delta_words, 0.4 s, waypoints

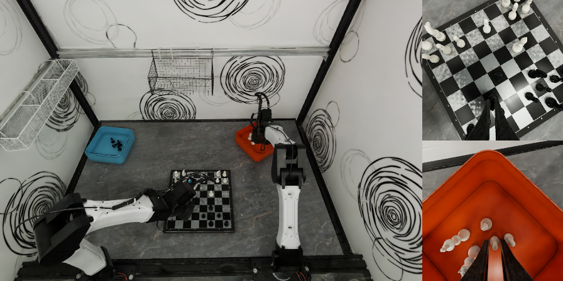R 257 869 729, 8 87 49, 99 0 -16, 18. L -96 842 359, 25 87 43, 87 0 -49, 8. Camera 896, 0 77 64, 100 0 0

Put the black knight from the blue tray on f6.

R right 0 tipaway 0 close 5 L right 0 tipaway 0 open 15
